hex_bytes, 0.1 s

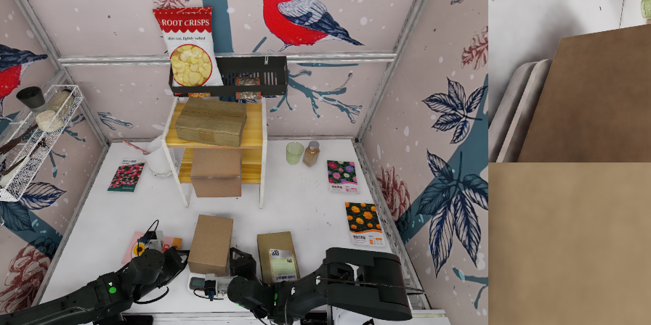R -41 795 301, -44 39 81, 0 -90 43, 46. L -177 786 310, 50 55 67, 58 -79 21, 0. Camera 876, -1 76 65, 100 1 0

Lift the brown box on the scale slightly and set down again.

84282A7C880B88A8477F87E486C7D078278B7F3FFF
